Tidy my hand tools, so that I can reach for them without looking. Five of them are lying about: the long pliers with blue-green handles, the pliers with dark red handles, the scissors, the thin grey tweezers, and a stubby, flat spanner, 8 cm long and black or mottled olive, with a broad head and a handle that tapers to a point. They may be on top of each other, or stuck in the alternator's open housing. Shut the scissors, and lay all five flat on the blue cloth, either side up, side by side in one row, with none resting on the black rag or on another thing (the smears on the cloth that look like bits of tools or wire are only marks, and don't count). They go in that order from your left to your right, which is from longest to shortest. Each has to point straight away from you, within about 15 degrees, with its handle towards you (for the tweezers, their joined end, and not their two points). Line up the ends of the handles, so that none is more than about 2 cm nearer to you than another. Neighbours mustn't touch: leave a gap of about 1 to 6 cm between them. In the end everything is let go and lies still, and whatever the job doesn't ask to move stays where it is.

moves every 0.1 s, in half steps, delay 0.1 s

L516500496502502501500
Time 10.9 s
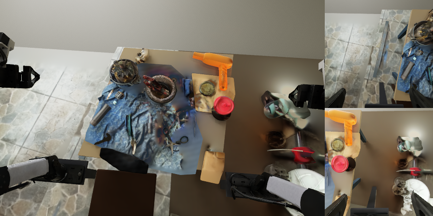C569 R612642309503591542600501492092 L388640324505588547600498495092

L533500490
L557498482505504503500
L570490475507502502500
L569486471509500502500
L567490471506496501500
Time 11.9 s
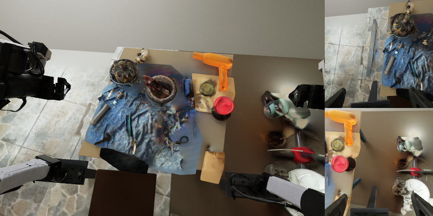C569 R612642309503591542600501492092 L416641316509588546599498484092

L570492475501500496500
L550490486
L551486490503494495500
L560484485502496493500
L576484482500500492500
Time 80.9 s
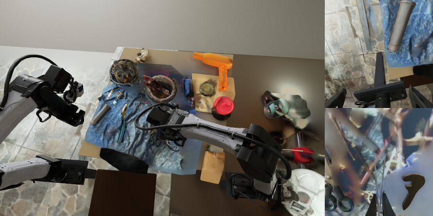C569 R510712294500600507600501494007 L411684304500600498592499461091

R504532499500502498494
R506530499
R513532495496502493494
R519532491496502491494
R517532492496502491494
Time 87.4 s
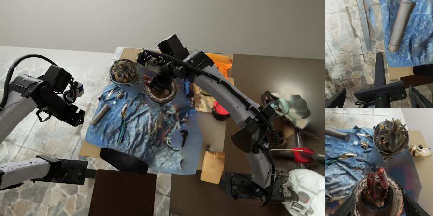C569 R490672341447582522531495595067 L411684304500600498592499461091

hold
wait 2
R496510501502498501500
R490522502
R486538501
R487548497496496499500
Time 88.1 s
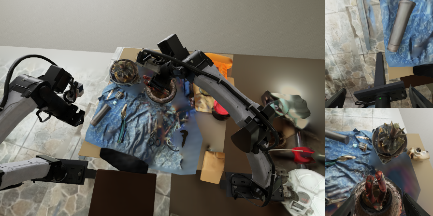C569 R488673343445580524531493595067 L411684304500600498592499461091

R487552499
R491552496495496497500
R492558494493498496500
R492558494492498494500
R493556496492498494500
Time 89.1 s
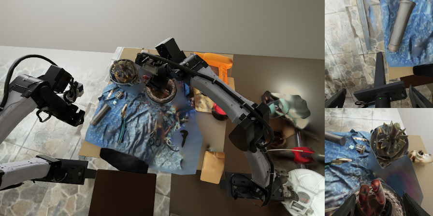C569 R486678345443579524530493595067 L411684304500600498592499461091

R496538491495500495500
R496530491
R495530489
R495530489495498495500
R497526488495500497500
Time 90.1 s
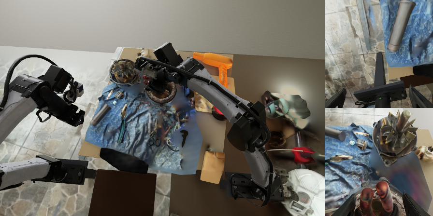C569 R485684343445581521529495595067 L411684304500600498592499461091

hold
R500496502
R500496502
R500496502
R500496502
R500496502
R500496502
R500496502
R500496502
R500496502
R500496502
R500496502
R500496502
R500496502
R500496502502500500460
R500496502502500500460
R500496502502500500460
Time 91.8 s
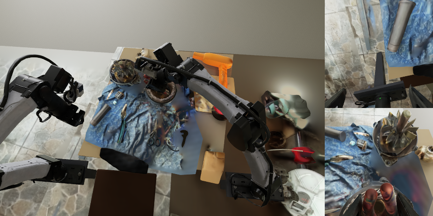C569 R485684343445581521530495595046 L411684304500600498592499461091

R500498502502500500460
R500496502502500500460
R500496502502500500460
R500494502
R499492502
R498486500
R496480501
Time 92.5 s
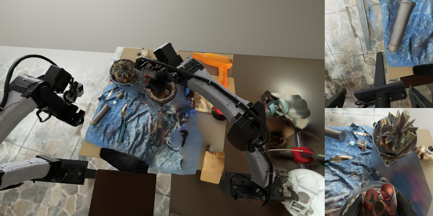C569 R485683343445581521530495595046 L411684304500600498592499461091

R492466502
R487454505503498503490
R483440506508500508490
R481432505509500512490
R485420499509500512490
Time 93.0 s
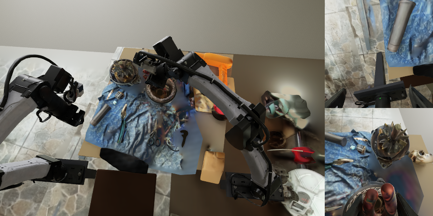C569 R484673345444579525530492595046 L411684304500600498592499461091

R485404497510500514490
R485414499510500514490
R487434499510500514490
R489472498502500508490
R492492494
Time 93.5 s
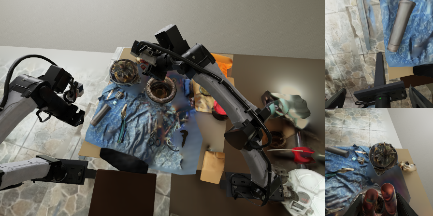C569 R483659345439573530531488594046 L411684304500600498592499461091

R493492496
R491496496
R491496496
R491494496
R491496496
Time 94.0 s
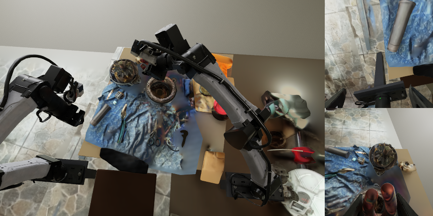C569 R483658345438573530532488594046 L411684304500600498592499461091

R493500496
R495504495
R497504497
hold
hold
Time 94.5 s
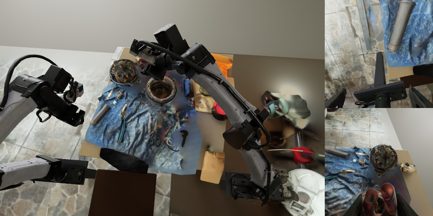C569 R483658345438572530532489594046 L411684304500600498592499461091

R495504470505492495490
R489504445511486487490
R490500418515478478490
R492464409528472479490
R503440429530478487490
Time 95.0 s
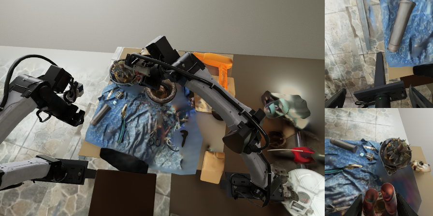C569 R477667334443579522520487597046 L411684304500600498592499461091

R509436434534478486490
R511450436532476480490
R514466449526480481490
R507478445526476481490
R508482440528474479490
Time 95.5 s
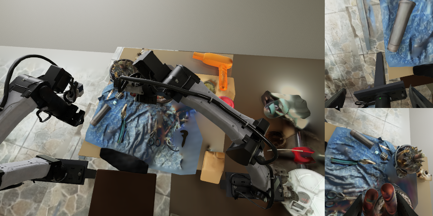C569 R474664319447582521501476597046 L411684304500600498592499461091

R513478452526480481490
R509478444526476481490
R510480440528472481490
R512496438529466476490
R509508436529464476490
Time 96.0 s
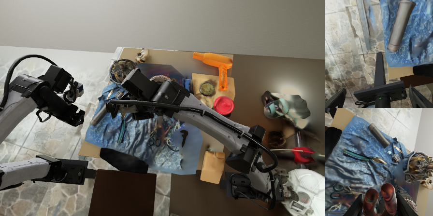C569 R471668305455587519478468592046 L411684304500600498592499461091

R513500462524474482490
R515506468524472482490
R513510470526468481490
R514528464527462475490
R507530461525458475490
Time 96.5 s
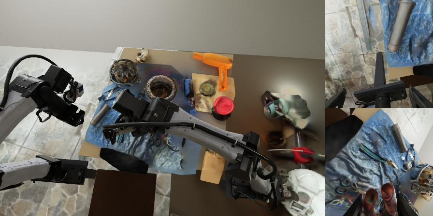C569 R470676293463591518454465582046 L411684304500600498592499461091

R508540475525456475490
R514560490522456472490
R519580504521456466490
R517588510521454466490
R517592510519452467490
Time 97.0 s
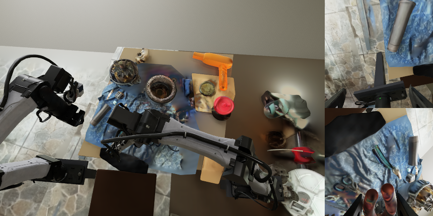C569 R470685288469594517430466562046 L411684304500600498592499461091

R518590508517450467490
R517588512515448468490
R518590516515448468490
R518582524514452472490
R516564531511460479490
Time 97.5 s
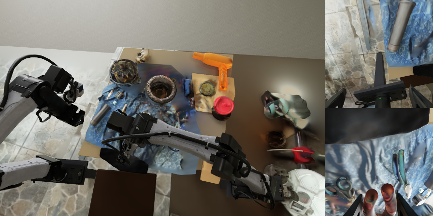C569 R472704288482598512409479537046 L411684304500600498592499461091

R513544536510468483490
R508532535511474487490
R512526534510476489490
R514522534510480489490
R514520532510482489490
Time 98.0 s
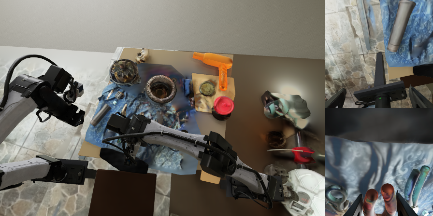C569 R472712289487599511403485519046 L411684304500600498592499461091

R513518530508484490490
R515514527508486490490
R513510521508490492490
R512508516509492496490
R515508513507494494490
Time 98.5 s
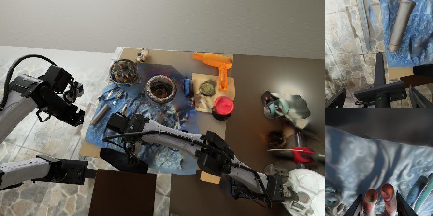C569 R471714290488599511402486512046 L411684304500600498592499461091

R520510514507496494490
R522508513504498493490
R522506513504500493490
R522506513504500493490
R522506513504500493490
R522506513504500493490
R521506509504498493490
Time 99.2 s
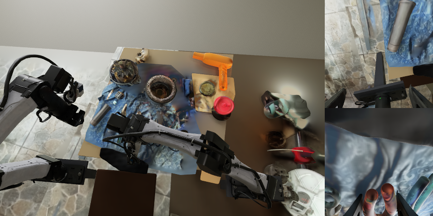C569 R472714290488599512402486511046 L411684304500600498592499461091

R518506508504498493490
R514506507503500495490
R510504508
R510504506
R508504506
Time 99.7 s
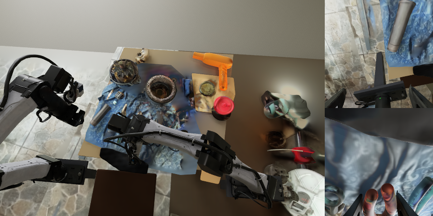C569 R473715290489599513401487510046 L411684304500600498592499461091

R508504506
R506504507
R505504505
R503504505
R503504505501500498515
R503504505501500498515
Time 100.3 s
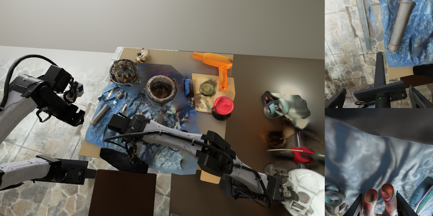C569 R473715290489599513401488510046 L411684304500600498592499461091

R501504506501500498514
R500504502
R497504495
R491504490
R484488492498498507500
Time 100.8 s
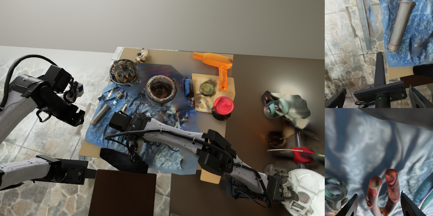C569 R475714293491598515401489511060 L411684304500600498592499461091

R476470495500498510500
R477456497500500510500
R477442499500500510500
R483446498499500506500
R489458497499500504500
R509470494497504503500
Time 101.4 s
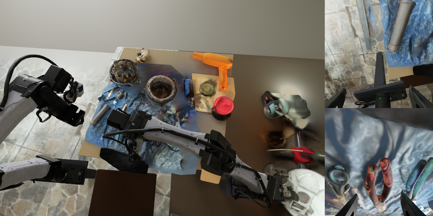C569 R474707293491598515401489511060 L411684304500600498592499461091

R525474492496508501500
R553468491494516501500
R566444492496522507500
R562420500498528517500
R563420503498530519505
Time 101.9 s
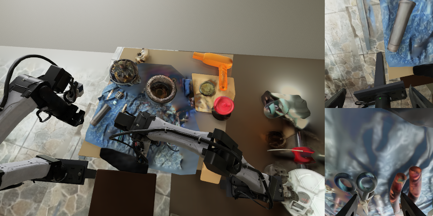C569 R488708291499599512402496520061 L411684304500600498592499461091

R567436496497530515505
R574452492495530512500
R551458492495526512500
R550454494495526514507
R554452493497528515507
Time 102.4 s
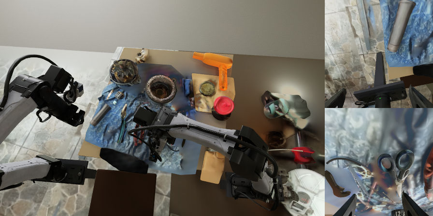C569 R502705291501599511406497534067 L411684304500600498592499461091

R568450492497530515500
R548450495497524515500
R548452495497524515507
R556456493497526513507
R570456491497530511500
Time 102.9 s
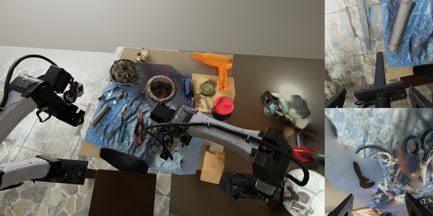C569 R519701291503600509413498550077 L411684304500600498592499461091

R550456494497524513500
R551458492497524513506
R561462487497526511506
R575462488496528509500
R553462491498524511500
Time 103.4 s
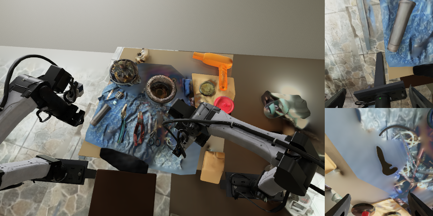C569 R532697291504600507421498562082 L411684304500600498592499461091

R553464491498524511507
R561468489496524509507
R575466488496528509500
R553468491500522510500
R551468490500522510500
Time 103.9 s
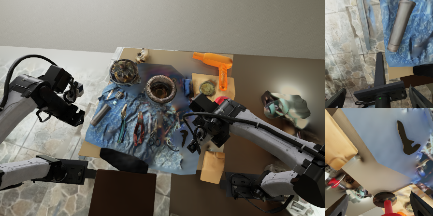C569 R548692291505600505433499574088 L411684304500600498592499461091

R559472490498524509500
R574470490498528507500
R553472491500522508500
R551474492502520510500
R561474489500520508500
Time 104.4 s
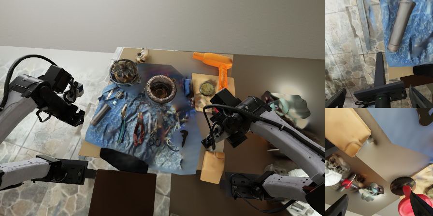C569 R561689291506600503445501584088 L411684304500600498592499461091

R574472490499522506500
R551476492502516508500
R546478493504512507500
R545480491501512506500
R545480491501512506500
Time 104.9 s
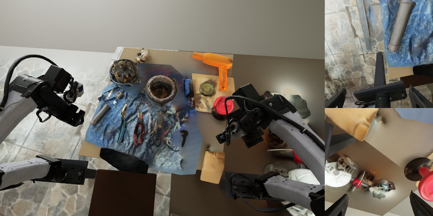C569 R576686290508600500459503591088 L411684304500600498592499461091

R537482493503510505500
R527484493504508507500
R519486493503504505500
R515486494503504505500
R511486495505502505500
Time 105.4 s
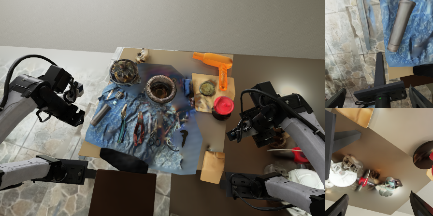C569 R584685290508600498466505594088 L411684304500600498592499461091

R511486495505504505500
R511486495505504505500
R511486495505504505500
R510486498507502504500
R503486497507502504500
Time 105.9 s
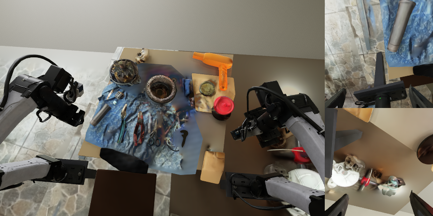C569 R587684290508600497469505595088 L411684304500600498592499461091

R499486496507500504500
R495488497505500505500
R495488497505500505500
R495488497505500505500
R496488499505500505500
R496490499505500505500
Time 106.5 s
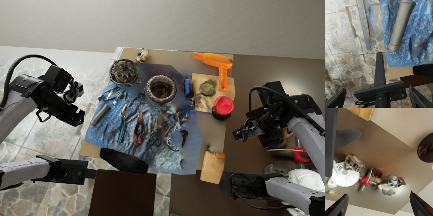C569 R587683289507600499469503595088 L411684304500600498592499461091

R494494499
R494496499
R496498501
hold
hold
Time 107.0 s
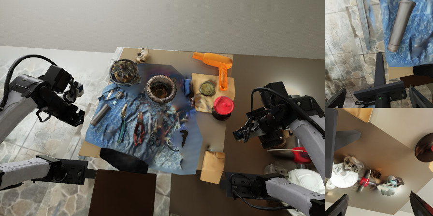C569 R587683289505600500469502595088 L411684304500600498592499461091

hold
hold
hold
hold
hold
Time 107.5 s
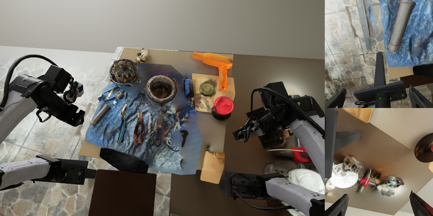C569 R587683289505600500469502595088 L411684304500600498592499461091

hold
hold
hold
hold
hold
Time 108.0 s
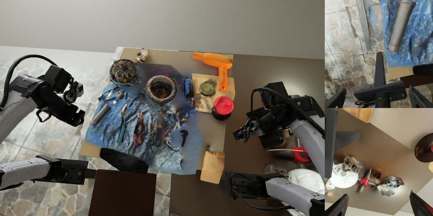C569 R587683289505600500469502595088 L411684304500600498592499461091

hold
hold
hold
hold
hold
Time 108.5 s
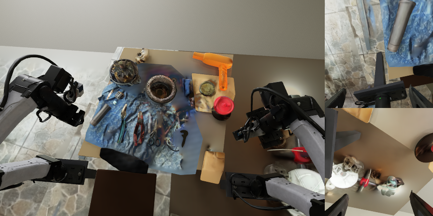C569 R587683289505600500469502595088 L411684304500600498592499461091

done
